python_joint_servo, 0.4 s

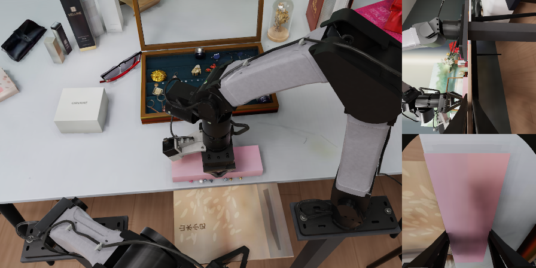R joints 59 101 59 -47 3 -31, 153 -26 28, 3 0 -100, 100 1 3, 65. L joints -128 145 37 87 -84 67, -55 -63 0, 70 -71 -3, -4 0 -100, 7. Camera -254 19 719, 57 -2 -82, -7 -100 -3
right.servo_j([1.037, 1.761, 1.038, -0.823, 0.045, -0.550])
right.gripper.move(0.065)
left.servo_j([-2.242, 2.525, 0.639, 1.515, -1.458, 1.162])
left.gripper.move(0.007)

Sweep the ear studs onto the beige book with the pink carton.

right.servo_j([1.112, 1.699, 0.993, -0.876, -0.004, -0.449])
right.gripper.move(0.064)
left.gripper.move(0.000)
